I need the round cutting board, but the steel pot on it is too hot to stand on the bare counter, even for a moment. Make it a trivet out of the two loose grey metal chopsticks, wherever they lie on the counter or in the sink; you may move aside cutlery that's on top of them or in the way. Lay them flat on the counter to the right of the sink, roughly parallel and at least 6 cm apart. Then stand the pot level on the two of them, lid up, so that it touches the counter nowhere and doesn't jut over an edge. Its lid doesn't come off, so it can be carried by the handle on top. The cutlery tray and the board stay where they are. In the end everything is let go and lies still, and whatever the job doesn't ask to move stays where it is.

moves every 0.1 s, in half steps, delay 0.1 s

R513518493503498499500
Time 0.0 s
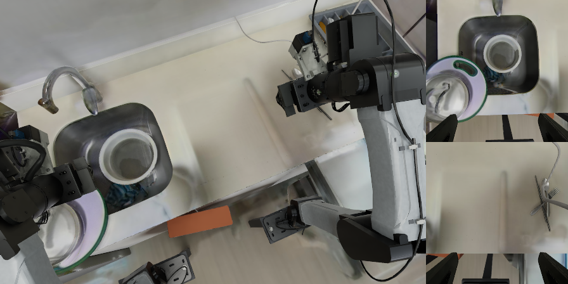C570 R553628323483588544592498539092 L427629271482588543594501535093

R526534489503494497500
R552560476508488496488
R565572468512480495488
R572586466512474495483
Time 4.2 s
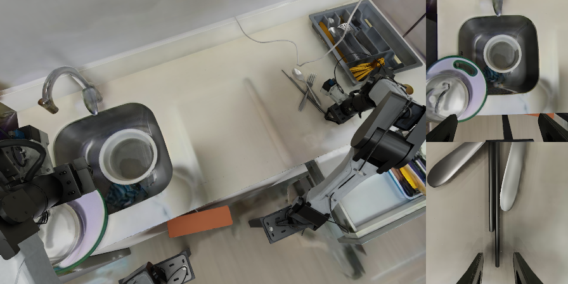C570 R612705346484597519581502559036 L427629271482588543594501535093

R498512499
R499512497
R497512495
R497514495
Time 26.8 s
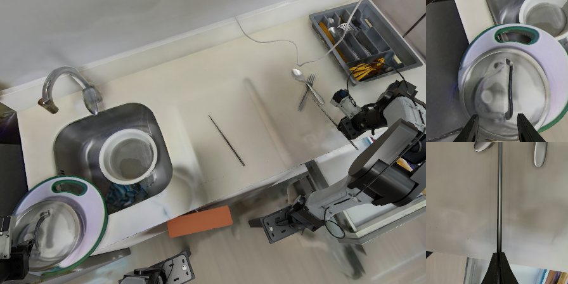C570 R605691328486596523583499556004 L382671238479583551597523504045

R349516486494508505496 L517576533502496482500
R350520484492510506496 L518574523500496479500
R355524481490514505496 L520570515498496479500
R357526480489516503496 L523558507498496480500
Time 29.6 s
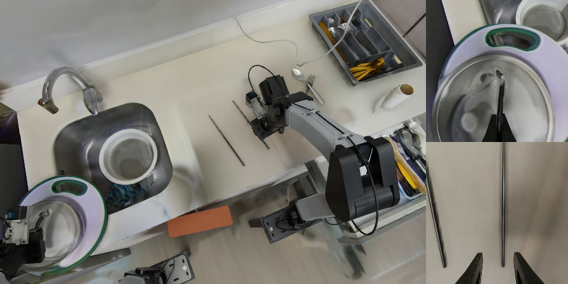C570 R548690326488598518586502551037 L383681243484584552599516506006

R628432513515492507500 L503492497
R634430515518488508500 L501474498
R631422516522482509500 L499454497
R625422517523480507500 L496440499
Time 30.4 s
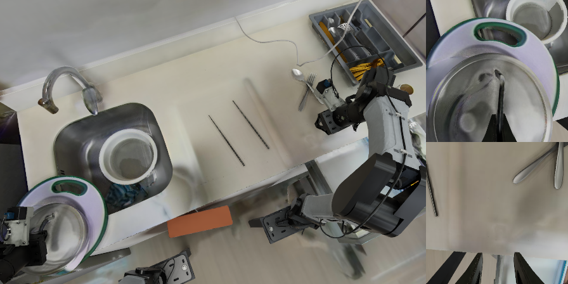C570 R592676326485596524588502547037 L388680241492587548600504508006

R510476516513484504500 L465436512509506526494
R500478513511488504500 L465436512509506526494
R498478512510492503500 L465436512509506526494
R499480510508494502500 L466438514509506524494
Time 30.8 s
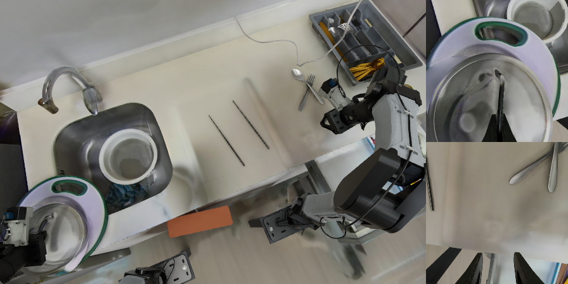C570 R593676326483595525585502552037 L387679241491588547599506508006

R501480511508496502500 L475446513509506519494
R501484509508498502500 L486462512508506515494
R501490504 L495480509506506506494
R499494502 L500494506506504502494
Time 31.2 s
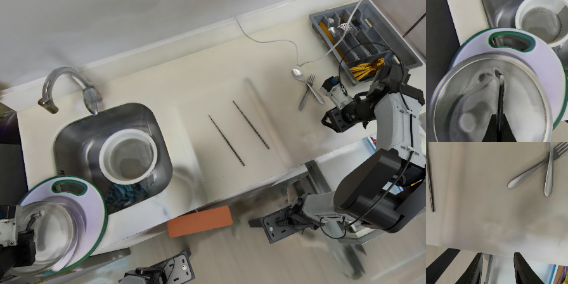C570 R593674328481594527585501553037 L384672242484585550599514507006

R499494502 L499498504
R500496500
hold
hold
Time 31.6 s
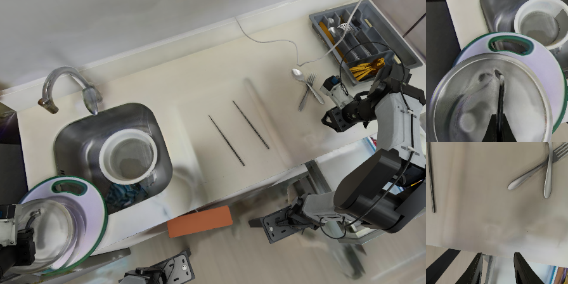C570 R593673328481594528584501554037 L384672243485584551599515506006

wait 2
L515498511
L531492520
L564486537
L592486548
L620498557496496492494
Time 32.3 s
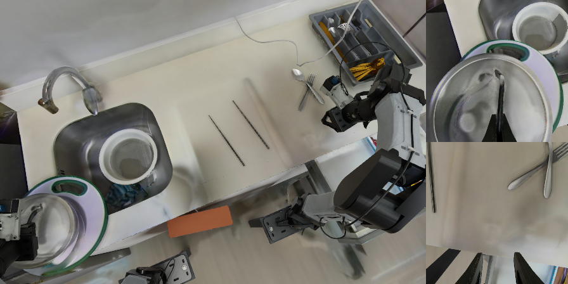C570 R593673328481594528584501554037 L390667249483583553598519502006

L627510561495492490494
L628522559493488487494
L625530554493484487494
L620538551491480489494
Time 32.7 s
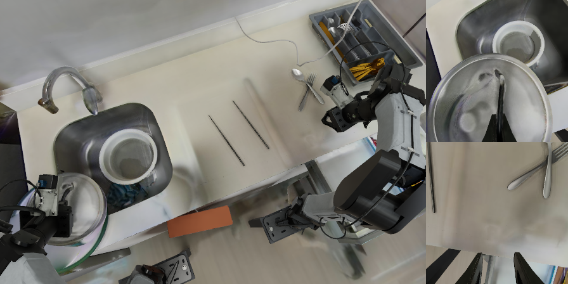C570 R593673328481594528584501554037 L413664264487582556598518497006

L616544550489478488494
L611546548487476489494
L603546545485472493494
L597544543487470496494
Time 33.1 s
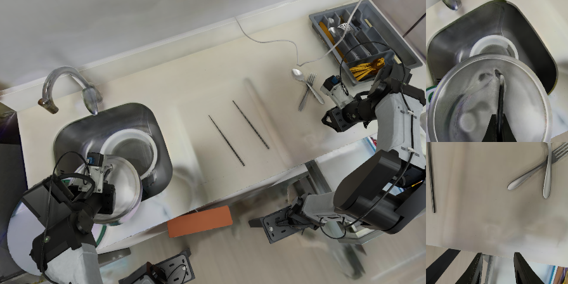C570 R593673328481594528584501554037 L437666277494582556599514491006

L589540545487466500494
L584538547489466503494
L580540553487466507494
L577524562493466508494
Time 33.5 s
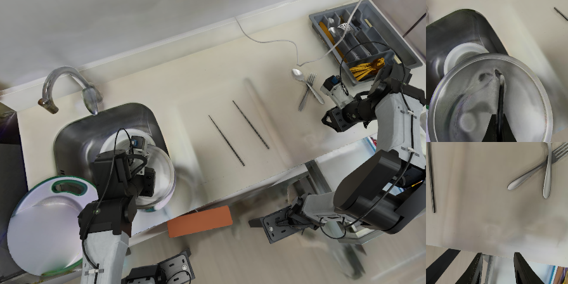C570 R593673328481594528584501554037 L460671286498586551599508490006

L574502578500466513494
L574494584505468512494
L578496586506470514494
L579502582506472514494
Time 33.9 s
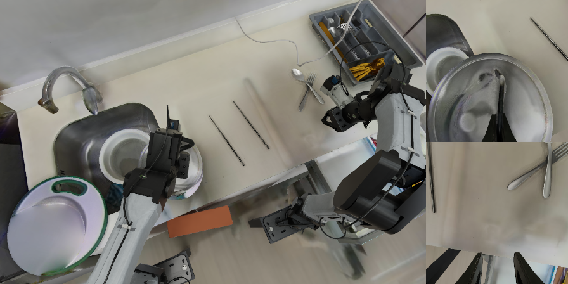C570 R593673328481594528584501554037 L480671298498587549599507493006

L581504582506474514494
L580506580503476516494
L581508582505476516494
L583512583507478517494
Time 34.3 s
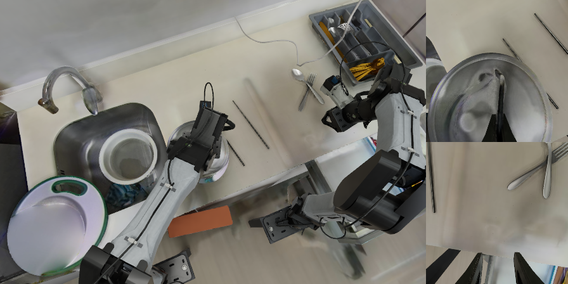C570 R593673328481594528584501554037 L501671311497588548600506494006

L585512584508478515494
L583518583507480517494
L583520583510480516494
L569532574512482516494
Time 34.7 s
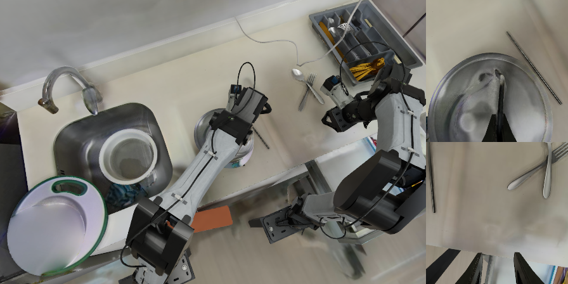C570 R593673328481594528584501554037 L521673324497588547600505496006

L553540563511482518494
L515548540509484519494
L485552527510484520494
L467544517510484520494
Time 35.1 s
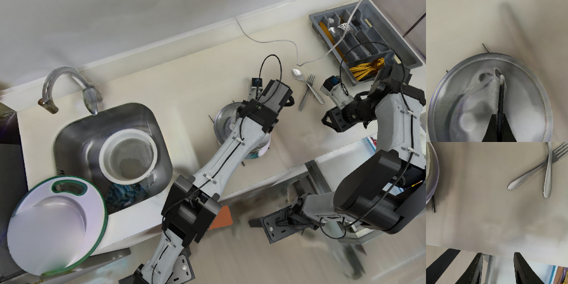C570 R593673328481594528584501554037 L532679330498588547600504497006

L463544511508484521494
L457554503503484524494
L458558501503486524494
L460552502503486524494
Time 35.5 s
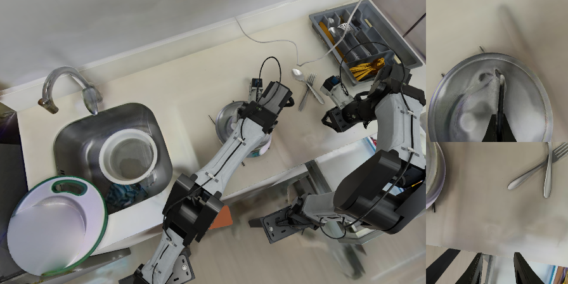C570 R593673328481594528584501554037 L533681332499587550600503498006

L458546501503486524494
L458538501503486524494
L458538501503486524494
L458536501503486524494
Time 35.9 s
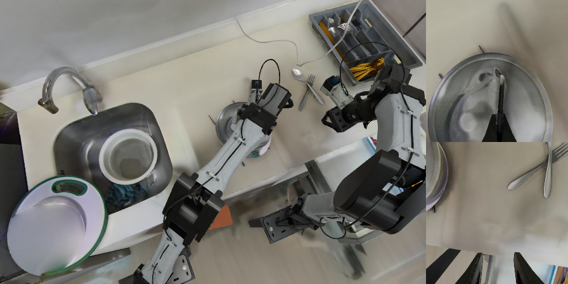C570 R593673328481594528584501554037 L533682332499587549600503498006

L458536501503488524494
L461532502503488522494
L469520505505490518494
L478516503504492514494
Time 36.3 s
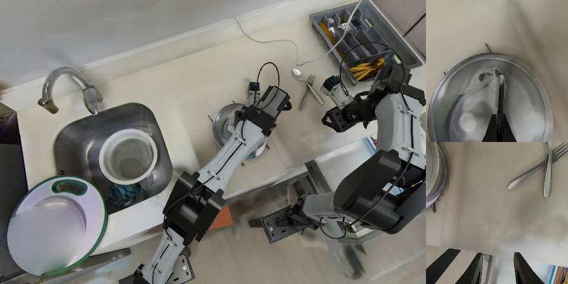C570 R593673328481594528584501554037 L530684332492586550600508502006

L483514501501496511494
L488514498499498508494
L492514498498500506494
L494514498
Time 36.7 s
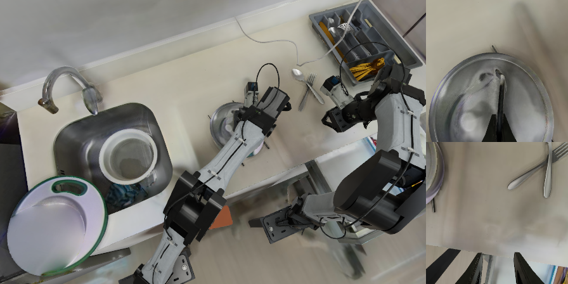C570 R593673328481594528584501554037 L529684332488585551599511504006

L494514498
L497512497
L497512497
L497512497
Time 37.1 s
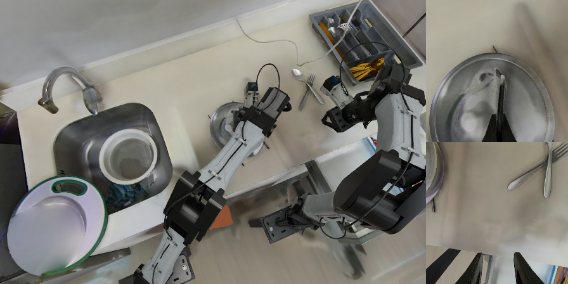C570 R593673328481594528584501554037 L528684332488585552599512504006

L497512497
L499512496
L501512496
L502512494
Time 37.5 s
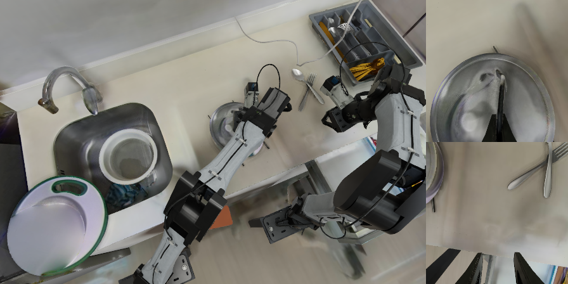C570 R593673328481594528584501554037 L528684332487584552599512504006

L502512494496502501540
L502512494496502501540
L503506497498502499530
L508484502502500494506
L509472505504500493500
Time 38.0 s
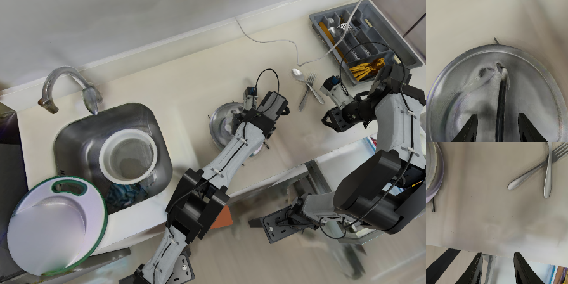C570 R593673328481594528584501554037 L527690331484586549599516503050

L509472505504500493500
L509472505504500493500
L509472505504500493500
L510450495504500493500
L511430485506500495500
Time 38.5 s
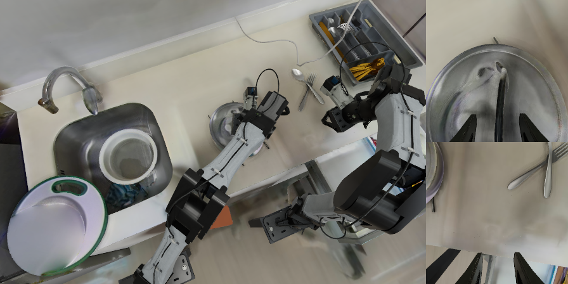C570 R593673328481594528584501554037 L527689330485586548599516503050

L515398467506500494500
L525368453511498493500
L533350443514498490500
L533350441516498490500
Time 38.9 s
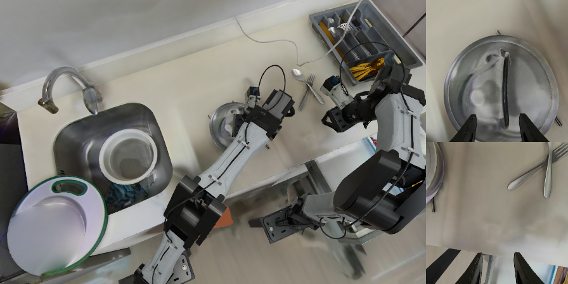C570 R593673328481594528584501554037 L529676322485588546599517501050

L522380450513496492500
L514406462513494493500
L506444481510494495500
L502464492509494497500
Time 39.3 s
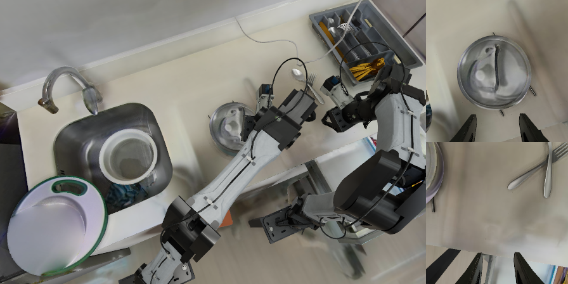C570 R593673328481594528584501554037 L533662315487587548599514501050

L498474499509494499500
L497474501509496499500
L497476501509496499500
L498476499509498499500
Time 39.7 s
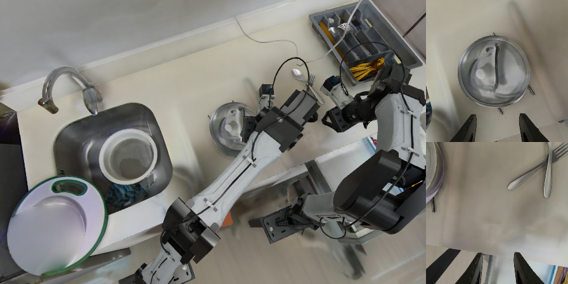C570 R593673328481594528584501554037 L532662314487587548599514502050

L500478500507498498500
L500482500
L499492502
hold
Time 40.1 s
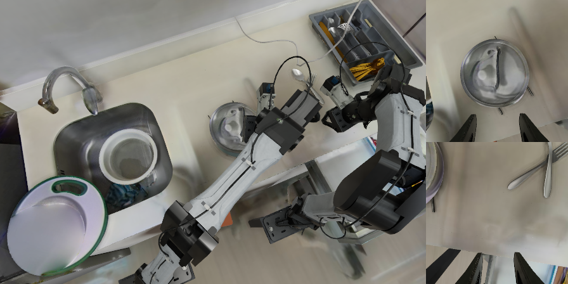C570 R593673328481594528584501554037 L532659314487585550599513504050

hold
hold
hold
hold
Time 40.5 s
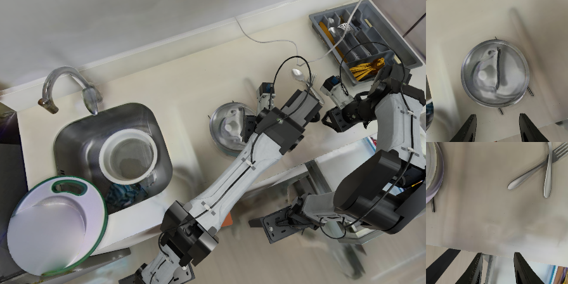C570 R593673328481594528584501554037 L532659314487585550599513504050

hold
hold
hold
hold
